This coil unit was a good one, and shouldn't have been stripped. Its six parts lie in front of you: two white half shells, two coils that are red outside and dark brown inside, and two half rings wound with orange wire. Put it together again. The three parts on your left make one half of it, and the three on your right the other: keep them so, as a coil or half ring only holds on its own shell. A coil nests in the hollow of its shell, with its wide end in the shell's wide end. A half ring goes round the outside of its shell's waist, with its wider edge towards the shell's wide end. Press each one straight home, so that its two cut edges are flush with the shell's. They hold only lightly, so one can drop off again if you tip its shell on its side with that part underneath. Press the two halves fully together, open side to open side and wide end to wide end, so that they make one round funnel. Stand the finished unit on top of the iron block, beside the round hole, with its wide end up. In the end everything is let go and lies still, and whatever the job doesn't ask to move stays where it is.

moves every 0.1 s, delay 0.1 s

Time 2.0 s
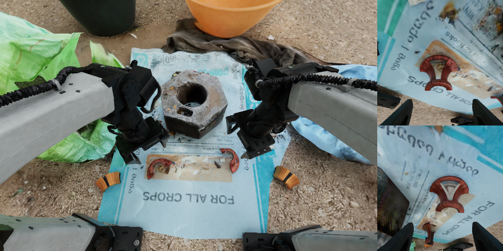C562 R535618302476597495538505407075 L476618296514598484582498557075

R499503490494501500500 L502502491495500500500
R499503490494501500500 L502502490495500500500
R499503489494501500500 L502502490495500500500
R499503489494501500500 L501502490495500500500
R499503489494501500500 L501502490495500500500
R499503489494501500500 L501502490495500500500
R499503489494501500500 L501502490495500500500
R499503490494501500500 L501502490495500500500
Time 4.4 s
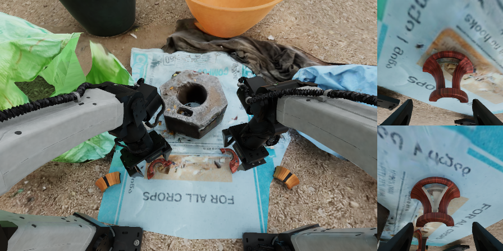C562 R533627295476596487537496407074 L477627288514596475582503558075

R496508503 L503508501
R496509501 L503508500
R497506503 L503506502
R497504505502501501500 L503504504502500499500
R498502506 L503502505
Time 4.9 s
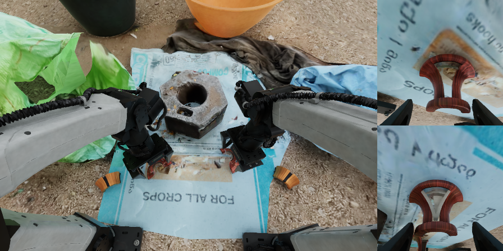C562 R533629295475596487537497407074 L478629289515596476581502558075

R498501506503501501500 L503501504
R499501504 L502500503
R499500503 L502500502501499499500
R499500502 L501500502
R499500502 L501500502
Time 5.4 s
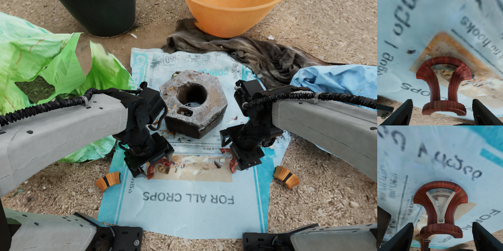C562 R532630296475596489536499407074 L478630290516596478581500559075

R499500502
hold
hold
hold
hold
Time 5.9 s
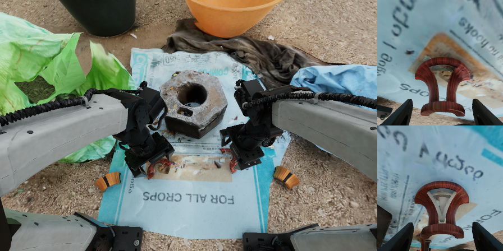C562 R532630297475596490536500407074 L478630290516596478581500559075

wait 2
R500500500500499500495 L500499500500500500495
R500500500500500500495 L500499500500500500495
R500500500500500500492 L500499500500500500492
R500500500500500500492 L499499500500500500492
R500500500500500500492 L500499500500500500492
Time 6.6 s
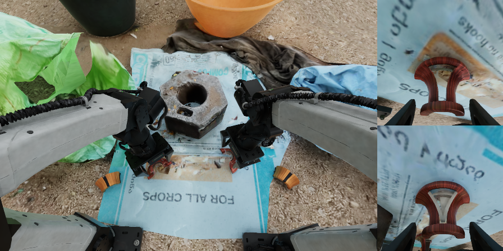C562 R532630297475596490536500407064 L478630290516596478581500559064

R500500500500500500492 L500500500500500500492
R500500500500499500492 L500500500500500500492
R500500500500499500492 L499499500500500500492
R500500500500500500492 L500499500500500500492
R500500500500500500492 L500499500500500500492
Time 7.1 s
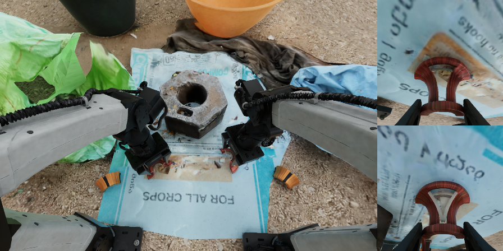C562 R532630297475596490536500407049 L479630290516596478581500559049

R500500500500500500492 L500500500500500500492
R500500500500499500492 L500500500500500500492
R500500500500499500492 L500499500500500500492
R500500500500500500492 L500499500500500500492
R500500500500500500492 L499500500500500501492
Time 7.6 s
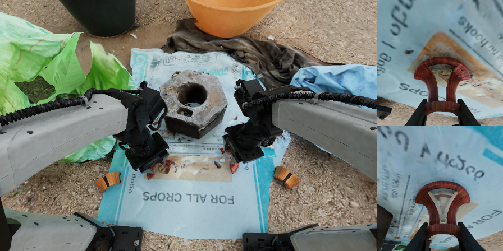C562 R532630297474596490536500407035 L479630290516596478581500559036

R500500500500499500492 L499500500500500501492
R500500500500499500495 L499499501500500500495
R500500500500500500495 L499499501500500500495
R500488499500500500506 L499486500501501500506
R500475500 L500473500
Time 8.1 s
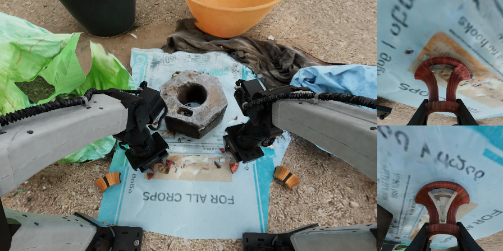C562 R532630297474596490536500407035 L479630290516596478581500559035

R502466498508489499500 L499465497509513496500
R504457497517478499500 L497458496518525492500
R507464495526467499500 L495467491525536489500
R510474494530460497500 L493481486527544489500
R513491491531457495500 L492497484527547490500
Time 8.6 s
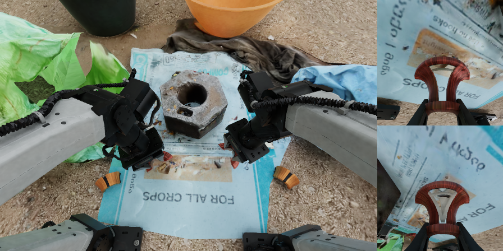C562 R532619295473596502556517419035 L478619288524597493591480535035

R512498496533455494500 L496501492530549488500
R511497503536454495500 L501499499534550485500
R509494509539454496500 L503496504537550484500
R509493512541454496500 L505495504538551483500
R508492512541454497500 L506494503538552483500
